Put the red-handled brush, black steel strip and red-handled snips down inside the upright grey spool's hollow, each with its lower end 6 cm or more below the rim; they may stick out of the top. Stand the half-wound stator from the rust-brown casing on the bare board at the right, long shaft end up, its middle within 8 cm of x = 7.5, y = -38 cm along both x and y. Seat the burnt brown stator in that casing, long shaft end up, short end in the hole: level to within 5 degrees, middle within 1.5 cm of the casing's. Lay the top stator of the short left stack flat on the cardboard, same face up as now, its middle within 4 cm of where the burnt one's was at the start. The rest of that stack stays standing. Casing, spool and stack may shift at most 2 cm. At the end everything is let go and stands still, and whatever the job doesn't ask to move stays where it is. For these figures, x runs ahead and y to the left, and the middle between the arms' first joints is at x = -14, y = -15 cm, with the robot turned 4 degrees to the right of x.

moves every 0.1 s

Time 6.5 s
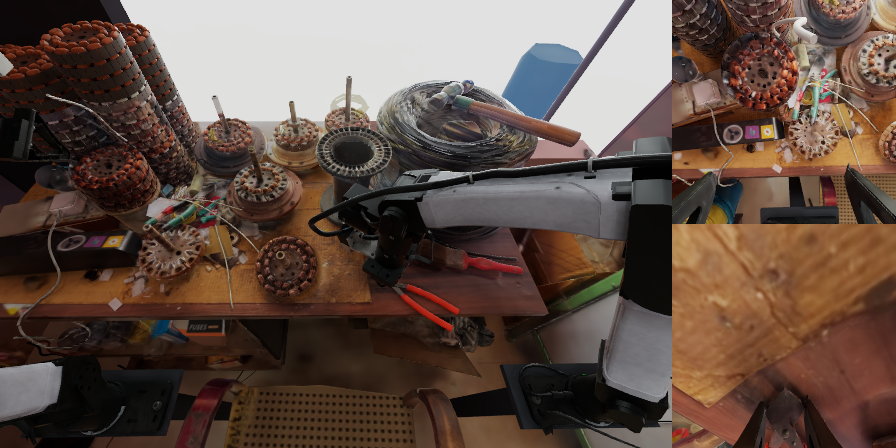C554 R528640315501600502557498582026 L397568329501588548600500499092

R499501499499499500475
R499501499499499500475
hold
R502484496502500503490
R504468492505500505490
R506445489509502509490
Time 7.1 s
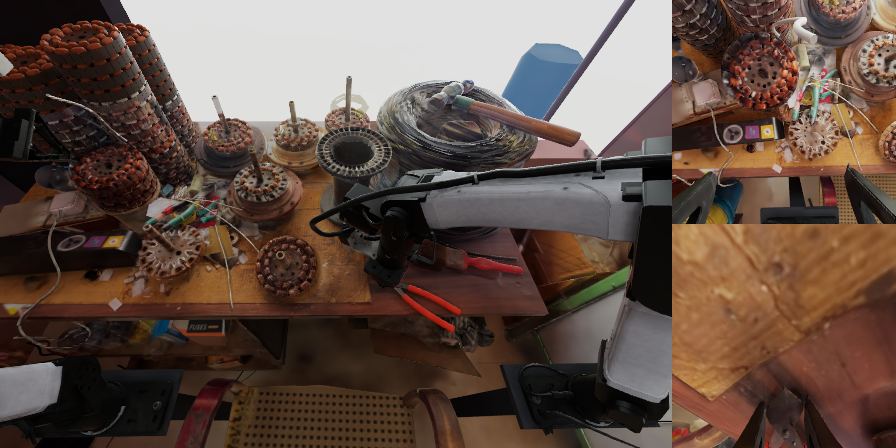C554 R529637314499600503557498582026 L397568329501588548600500499092

R507425489513503513490
R504420498516506516490
R504426505517507516490
R502436512518508515490
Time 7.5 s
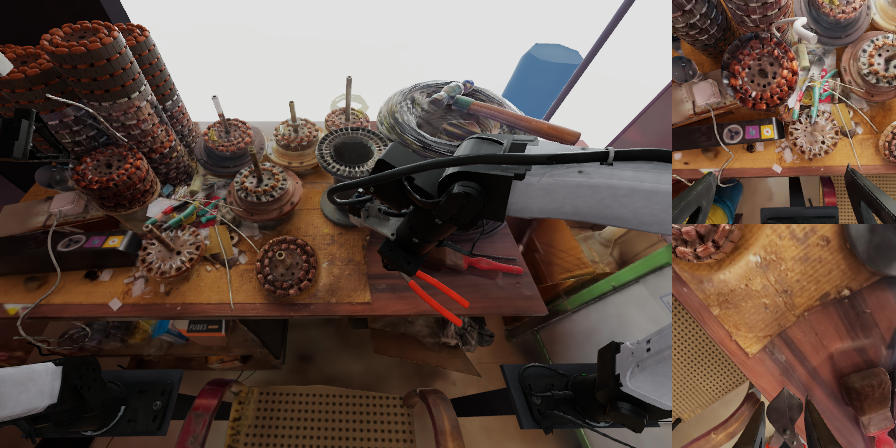C554 R527614313481597518559497581026 L397568329501588548600500499092

R499440517518509515490
R495437520520509517490
R494432522520509518490
R493427523521509520490
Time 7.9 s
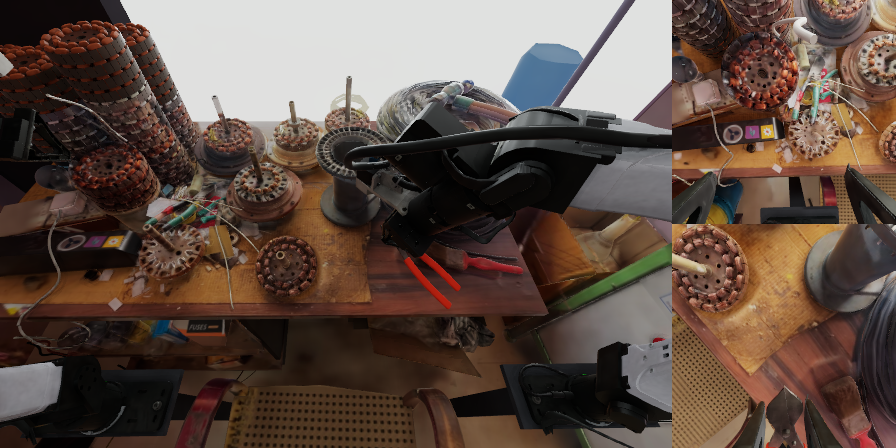C554 R524598318467588535564494576026 L397568329501588548600500499092

R494424523521509520490
R495426525521509520490
R495427528521510520490
R495430534521510520490
